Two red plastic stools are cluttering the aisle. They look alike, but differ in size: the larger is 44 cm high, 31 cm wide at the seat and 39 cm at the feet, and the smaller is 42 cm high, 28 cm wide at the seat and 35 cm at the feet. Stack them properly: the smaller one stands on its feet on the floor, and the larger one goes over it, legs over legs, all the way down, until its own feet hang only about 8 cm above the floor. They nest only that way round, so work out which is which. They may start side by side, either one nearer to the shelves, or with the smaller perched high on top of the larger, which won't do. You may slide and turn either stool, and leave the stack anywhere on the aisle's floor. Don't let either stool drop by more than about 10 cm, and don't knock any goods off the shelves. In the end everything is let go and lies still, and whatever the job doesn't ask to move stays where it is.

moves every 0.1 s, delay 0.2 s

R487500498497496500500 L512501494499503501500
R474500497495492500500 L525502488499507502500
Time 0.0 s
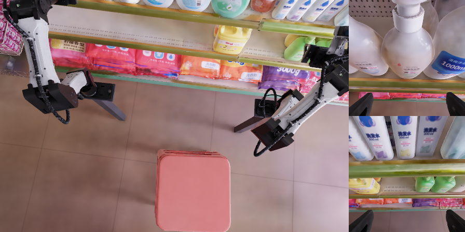C579 R633695355509555583599504487094 L405674399509558581600498491094

R464500492493488500500 L535504480498510503500
R463497487493489500500 L536505474498510503500
R466494483493492499500 L534507472497509503500
R478495486495496499500 L520508480497504502500
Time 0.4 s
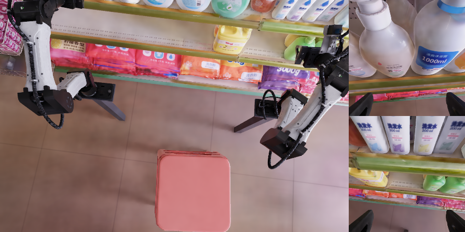C579 R623696355496561579600504503094 L416674395518558579597500478094

R482496484494497500500 L518511480496504502500
R485497483494498500500 L520512478496506503500
R476496480494493500500 L528513474496509503500
R474497479493491501500 L529513471497510503500
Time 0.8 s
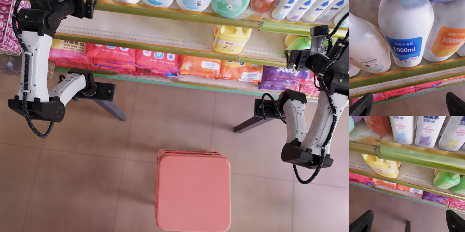C579 R613697351486567573599504515094 L425677388526561575594502466094

R478497479493493501500 L526514472497510503500
R483497482493496500500 L521514474496508503500
R481498482493495500500 L521514475496508503500
R480499483493495499500 L522514474497509503500
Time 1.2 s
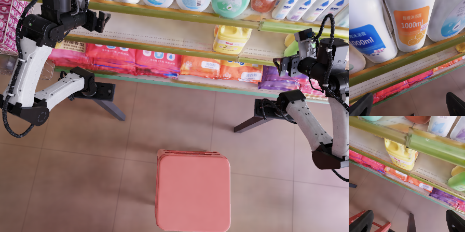C579 R600697344470572563593507536094 L437680378538563568586503449094

R482498485494497499500 L521516476497509503500
R481497484494497499500 L519515476497509503500
R480496483495498499500 L519514476498509503500
R478496482496497499500 L520512475498509503500
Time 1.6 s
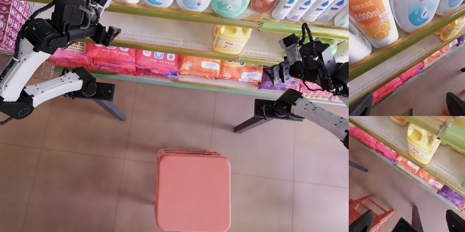C579 R590699336462578550586509551094 L447685368547567558575504434094

R478495480497497499500 L520513475498509503500
R479495479498498500500 L519512476499508503500
R477494477498497500500 L520514477499508503500
R486493486 L513511486499504503500
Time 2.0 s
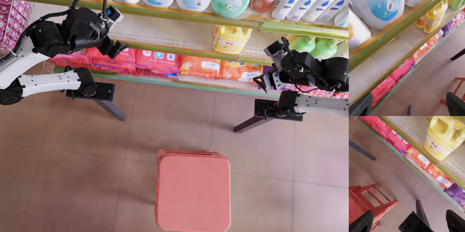C579 R580700327458582538577511562094 L456688357556569546562503421094

R487493484500501501500 L513509487500503502500
R485492479501499501500 L515507484501504501500
R481493471501496501500 L520508476501508501500
R486493480501499500500 L516506484501504501500
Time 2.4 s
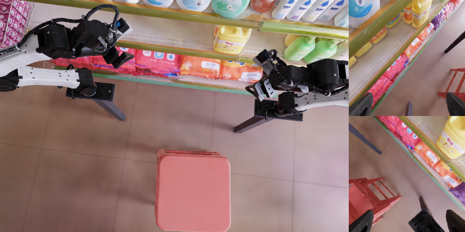C579 R573700318456584532572512568094 L461692349558572538552504415094

R488493480502500501500 L516504486501503500500
R488492476502499502500 L517503484501504499500
R486492468502496503500 L520503477501506498500
R489492478502499503500 L517502483502504498500
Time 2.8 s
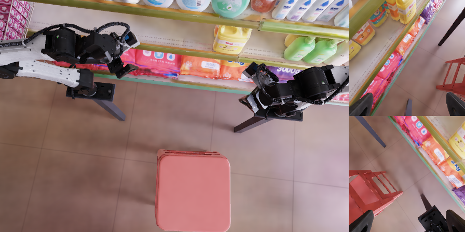C579 R567701308457586528566510574094 L466695341559575531541505409094

R490492478502500503500 L516502483502503498500
R489491474502500504500 L516502482502503497500
R487492465502497504500 L518503476502505497500
R490493474502499504500 L515502483501503497500
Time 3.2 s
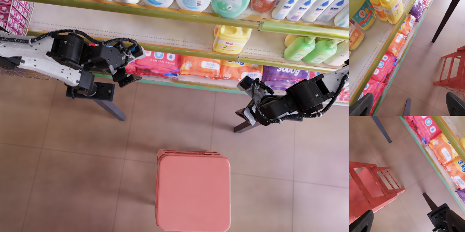C579 R563702297456586524561509579094 L470697332561575525532506405094

R491492474502499505500 L514501483501503497500
R491491470502499506500 L514501480502503497500
R490492463502497506500 L515501474502505497500
R491493472502499505500 L513500481502503497500
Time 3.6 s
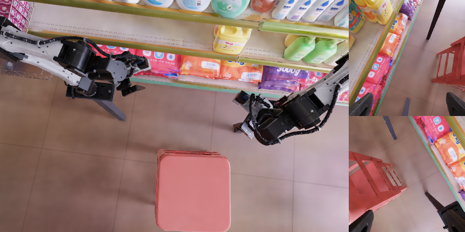C579 R561702285455586522556508583094 L474699324561577520523506403094

R492493472502500506500 L513499482501502496500
R494493469501499506500 L513498479501503495500
R495494461502497506500 L515499473501505496500
R495495471502498506500 L513498479501503496500
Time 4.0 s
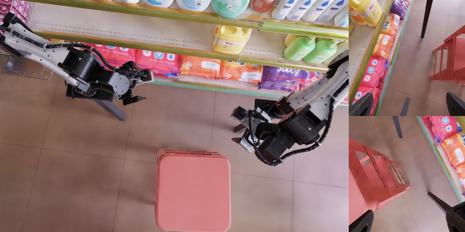C579 R559703274453586520551508586094 L476701315562577515514507401094

R495494470502499507500 L513497480501502496500
R496494468501498507500 L513495477501502495500
R497495461502497507500 L514495471501504495500
R497496471502498506500 L514492477500502494500
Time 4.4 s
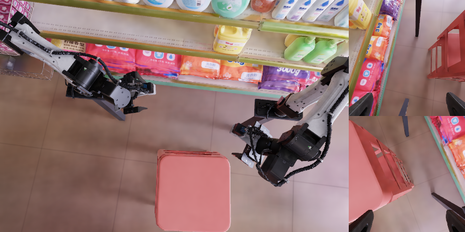C579 R559704261451585518546509588094 L478705307562578511506509401094

R498497470502499506500 L515489477499502493500
R499497468501498507500 L515488475499502492500
R500498460502497507500 L515490469500504493500
R500498470502498506500 L513491475500502494500
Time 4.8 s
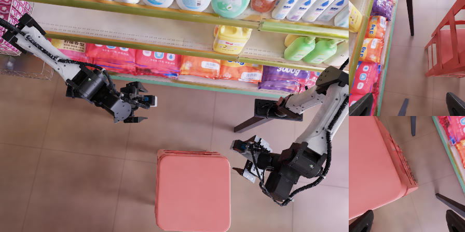C579 R559706249448584515542510590094 L479707298562578507499510400094

R499498470502498507500 L514491475499502494500
R500498468502498507500 L514491473499502493500
R501499460502496508500 L514492467499503493500
R500500469502497507500 L512492473499502493500
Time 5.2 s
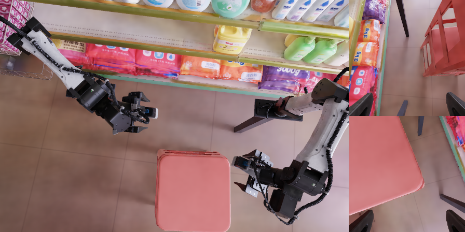C579 R560708238446583512537511592094 L480709289563578504492511401094

R500501471502498507500 L513492474499502493500
R499500468501498508500 L513492472499502493500
R501502460501497509500 L514493466499503494500
R501502469502497508500 L513493472499502494500
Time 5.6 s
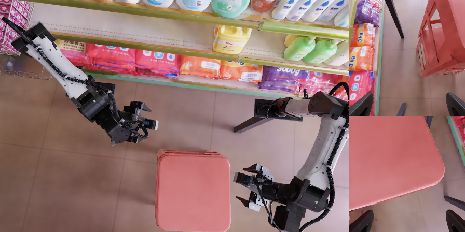C579 R561710226443582509533512594094 L481711281563577500486511402094

R500503469502497508500 L513493472499502494500
R498502467502497509500 L512494470499503493500
R499503459501496510500 L513496463499504493500
R500504468502497509500 L512496470499503494500
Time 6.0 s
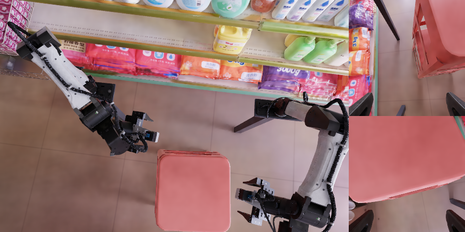C579 R561712214440580506528514595094 L481712271564577496480512403094

R499505471503497509500 L513495471499502494500
R496502474503497509500 L514495473500502493500
R495502473502497509500 L513495471500503493500
R497503477503497508500 L512496475500502494500
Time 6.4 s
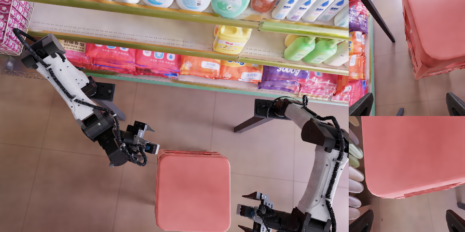C579 R562715202436577503524516596094 L482715263564576493475512404094

R498502482504497508500 L512494480500502494500
R497500485504497508500 L512493482500501494500
R497500488505497507500 L511493484500501494500
R497500490505497507500 L510494485501501494500
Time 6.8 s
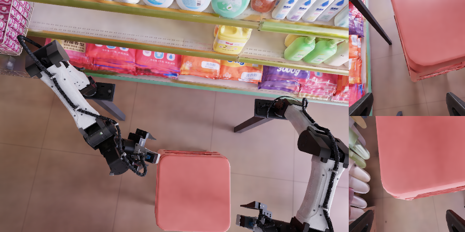C579 R561717195434575501522518596094 L483717257565576491473512404094

R497500491505497507500 L510493487501501495500
R498501493505497507500 L510493487501501495500
R498501492505498507500 L510493487501501495500
R498501492505498507500 L508494488501501495500
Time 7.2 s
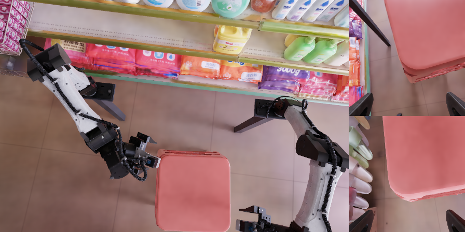C579 R560718192432574500520518596094 L484718254565575490471512405094

R498500494505498506500 L508494490501501495500
R499500499505498505500 L508493493501500495500
R499499500505498505500 L508491494500500495500
R499499501505498505500 L507492495501499495500
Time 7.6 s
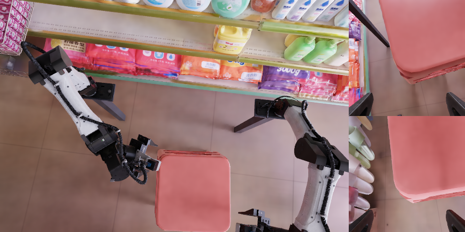C579 R560718190431573500519519596094 L484718252565575489470512405094

R499499501505499505500 L507492495501499495500
R499499502505499505500 L507492495501499496500
R500499501504499504500 L506493496501500496500
R501500502504499503500 L504496498
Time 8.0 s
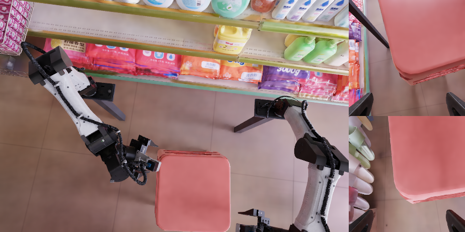C579 R559718190430571500518518597094 L485717251567574489470513405094

R500500502503500502500 L502498500
R500500502
R500501503
R500501503
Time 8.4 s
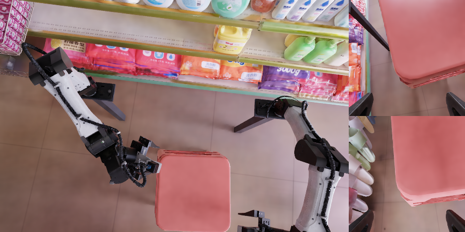C579 R559718189428569501517516597094 L486716250569572490471514405094

R500501502
hold
hold
hold
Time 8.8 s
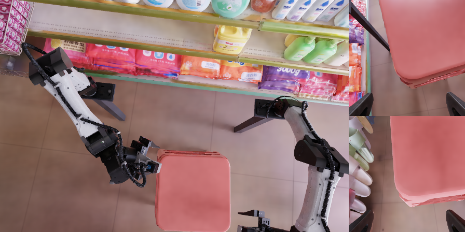C579 R560718190428569502517515597094 L486716250569572490471514405094

hold
R500510500 L500511500
R500520500 L500521500
R501535500500500499500 L499536500
R501544498 L497548502
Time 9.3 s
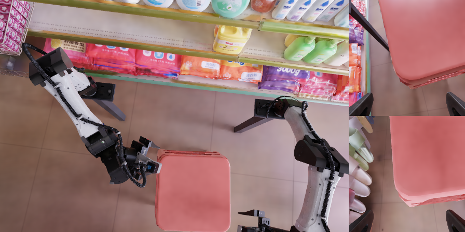C579 R560719190428569503517514598094 L487717249569571489471513405094

R500537495497500499500 L497543503502499501500
R500539493496500498500 L499540501
R500541493496500498500 L500538499499499497500
R501538494497500498500 L500535501499499497500
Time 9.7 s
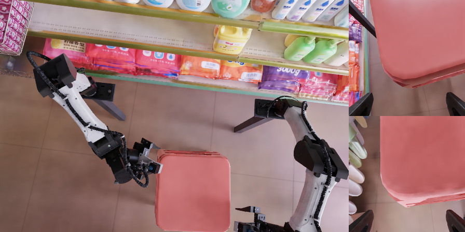C579 R560730191428570504517511598094 L486730250568573491470516406094

R496537496497502498500 L503533502
R493533497497503498500 L508526501
R491529499496504498500 L510521502
R492523500496504498500 L507518505
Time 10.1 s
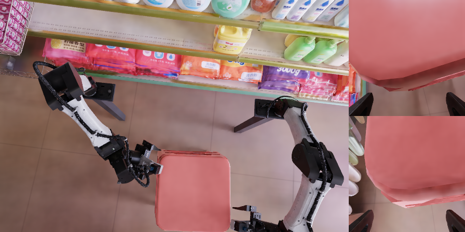C579 R560740190428570505517511598094 L487740248569571490470515406094

R489517502496506498500 L509513507
R486512503496507498500 L510510508
R484509503497508498500 L511509509
R484505501496508499500 L510507506
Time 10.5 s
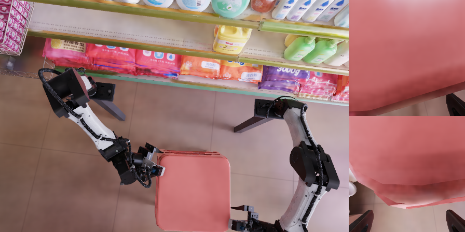C579 R558745190429570506519511598094 L490743247571570489471515406094

R487503502497507499500 L509504504
R489503505498506498500 L510502501
R489503506499506498500 L511501500
R489503507499506498500 L510502500
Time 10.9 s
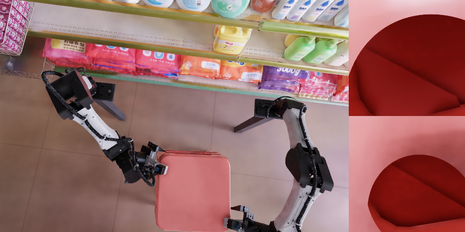C579 R555746189429570508524513596094 L492745248571570491471517406094

R491503506499505498500 L507503501
R494503506500504498500 L503504501
R495504505500504498500 L502504501499501503500
R496504505499503498500 L502503501498501503500
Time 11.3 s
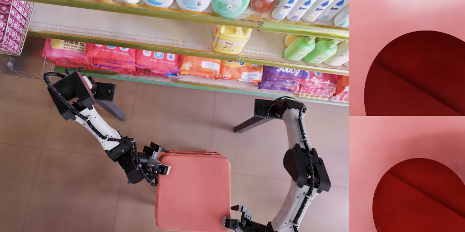C579 R553746190429570510526513596094 L494744248571570491472517406094

R496504505499503499500 L502503501498500503500
R497504505 L501503501
R498503504 L500503500
R500503503 L499502499
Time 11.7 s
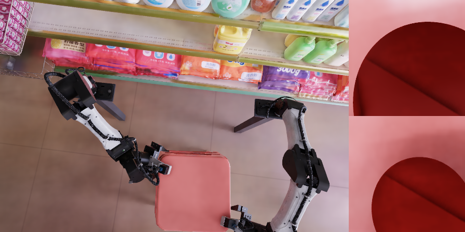C579 R552746191429570511528514595094 L495745248570570491472516405094

R502503502 L499502500
R502502501 L499501501
R502501500 L499501502
R502501500 L499501502
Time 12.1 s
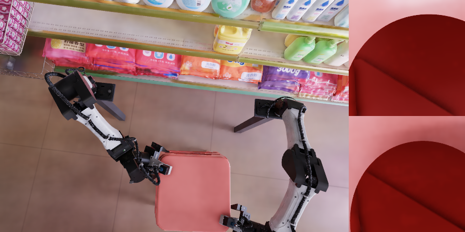C579 R551746191429570512529514595094 L495745248570571490471515406094

R502501500 L499501502
R502501500 L499501502
R502501500 L499501502
R502501500 L499501501
R502501500 L499501502
